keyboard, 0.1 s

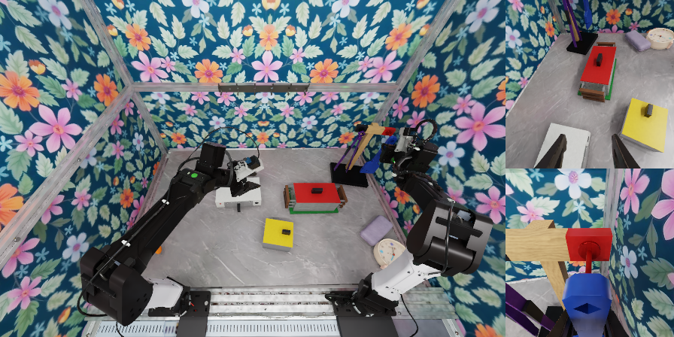R 561 536 559, 15 25 96, 99 1 -16, 25. L 9 520 373, 80 51 31, 26 17 -95, 45. Camera 804, 0 77 63, 100 0 0

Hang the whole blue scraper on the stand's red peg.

R> w2 x25 L> x1
